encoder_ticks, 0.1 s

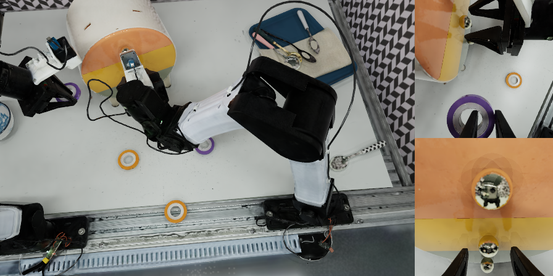R joints 61 111 55 35 40 13, 335 74 135, 91 31 -28, 33 -94 1, 52. L joints -8 71 66 -66 25 49, 247 198 200, 22 -46 -86, -88 -47 2, 19. Camera -109 -67 713, 42 -3 -91, -9 -100 -1
2741,3310,2678,2444,2500,2200,52,1955,2858,2800,1302,2331,2610,19

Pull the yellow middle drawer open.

2732,3321,2696,2442,2493,2192,51,1961,2849,2815,1292,2350,2621,15
